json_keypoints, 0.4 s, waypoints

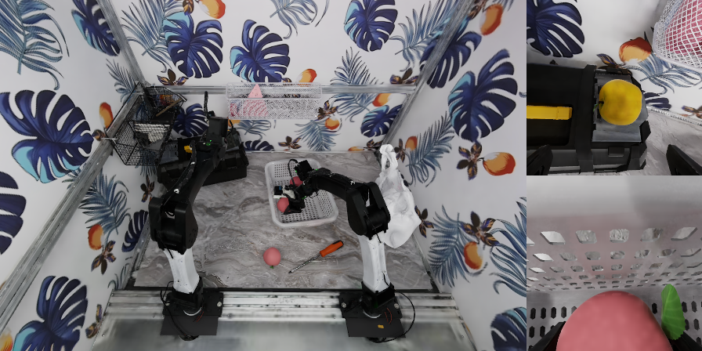R 386 -29 38, -5 58 -81, 100 9 1, 76. L 544 239 286, 85 11 -51, 24 -95 19, 94. Camera -142 59 878, 64 1 -77, 1 -100 0
{"right": {"points": [391.9, -98.5, 135.7, 338.3, -33.7, 37.6, 433.6, -24.7, 38.3]}, "left": {"points": [442.2, 225.1, 348.0, 557.9, 184.4, 297.0, 530.8, 292.8, 275.9]}}

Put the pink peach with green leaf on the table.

{"right": {"points": [391.6, -98.8, 134.0, 343.6, -34.0, 35.5, 427.9, -26.1, 36.0]}, "left": {"points": [442.2, 225.1, 348.0, 558.0, 184.3, 297.1, 530.8, 293.0, 275.9]}}
